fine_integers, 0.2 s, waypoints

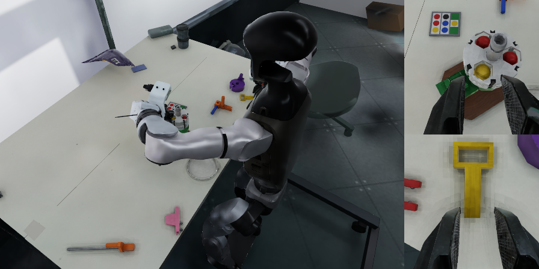R 172 -374 26, 41 24 -88, 52 -86 1, 25. L 304 54 208, 14 -70 -70, -98 -20 0, 27. Camera -109 506 825, 34 -54 -77, -84 -53 0
17224,-37385,2560,-28261,-7910,-7130,2460,30430,5402,20831,19504,-15977,8150,2743

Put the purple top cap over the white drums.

16123,-37869,5223,-28259,-7389,-7449,6604,30438,5428,20813,19510,-15979,8151,2694
